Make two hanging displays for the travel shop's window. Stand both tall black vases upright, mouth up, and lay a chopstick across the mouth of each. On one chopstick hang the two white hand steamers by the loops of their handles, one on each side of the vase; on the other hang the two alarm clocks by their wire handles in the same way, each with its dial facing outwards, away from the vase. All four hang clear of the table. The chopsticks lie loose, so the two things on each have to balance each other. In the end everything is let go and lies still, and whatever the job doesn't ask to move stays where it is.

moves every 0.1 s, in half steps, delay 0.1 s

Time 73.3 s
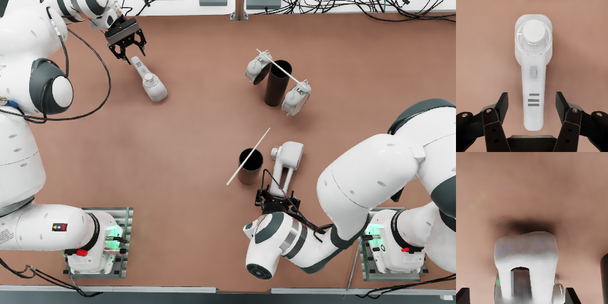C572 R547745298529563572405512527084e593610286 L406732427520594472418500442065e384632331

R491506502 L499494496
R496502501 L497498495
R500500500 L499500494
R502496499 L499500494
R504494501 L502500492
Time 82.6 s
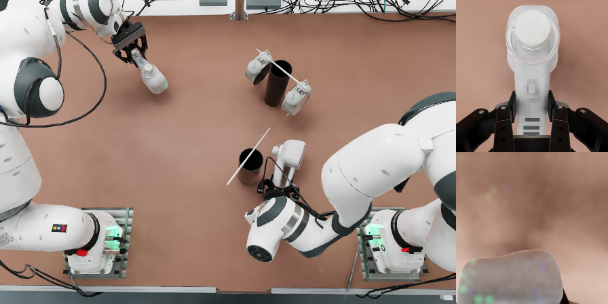C572 R550744306530564570405513529067e597607287 L412730421519596480428500431041e386620323

R550452438 L546434375520430527490
R554458427 L540444374520432529490
R562464414 L530456382517436533490
R564464404 L523466394517440533490
R554440447505498505490 L522472407515442532490
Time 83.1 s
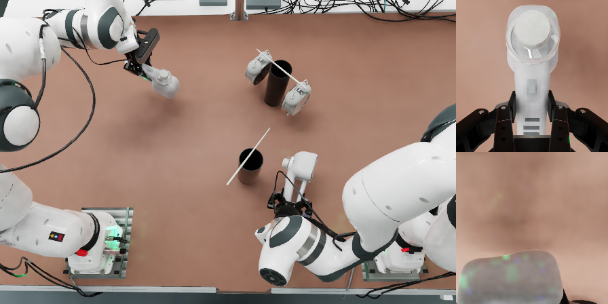C572 R558737291531565569405516528067e604600279 L423719402508600494464497407041e392601301

R538416495506498508490 L524476417515442532490
R513404559504500511490 L527478420513442534490
R494404603499500512490 L529478421511442533490
R484418618485504521490 L532478417506440534490
R483434613473508527490 L534478416504436536490
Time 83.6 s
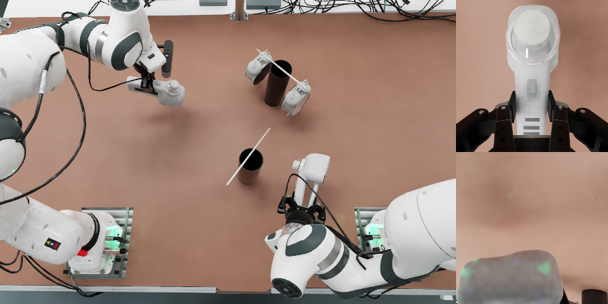C572 R563725290532567567406515530067e618592265 L430717384489599495503496400041e394596289

R481444606465510533490 L537478414499434537490
R480444602463512536490 L540480417499434539490
R479448596460512538490 L540480425495436538490
R479454590458514537490 L545486433493436537490
R480460586456514537490 L550496436488434534490
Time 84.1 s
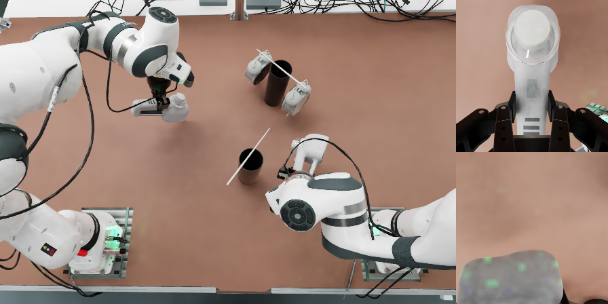C572 R560715306524587543407508536067e637589250 L438713363472594480547496412041e398595287

R479464581456514537490 L559504434485432529490
R475466578457514535490 L564510431479430526490
R469462577457516535490 L564510429478430525490
R465462580457516535490 L565508427474430523490
R462464581455516533490 L563504425473430520490
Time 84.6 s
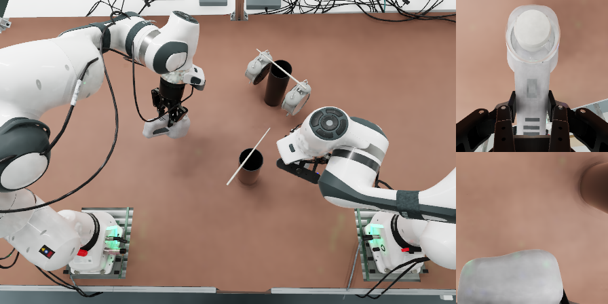C572 R558709318506599511410500544067e642588253 L447713346470584454581497441041e404599292

R463470586452518530490 L564504423471430518490
R463478588450518527490 L560502422470428515490
R459484595450518527490 L556502421468428513490
R459490603451518525490 L552502418469428511490
R458500609449520525490 L548504411467428509490
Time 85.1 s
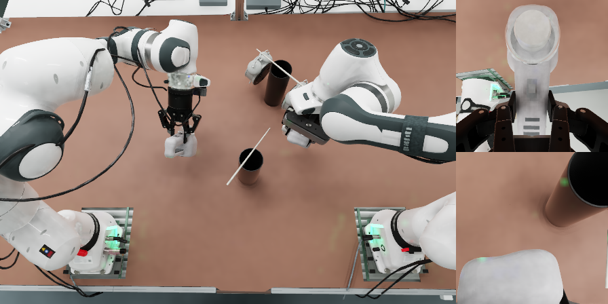C572 R553701328483596480415496552067e640588264 L459712329491569429599496483041e406602296

R458508615449520523490 L547504404466428506490
R454528615449520523490 L546504400467426500490
R451548612449520525490 L547502398469426499490
R444562588452518521490 L544498393472424497490
R442568564457516518490 L543494389474424496490
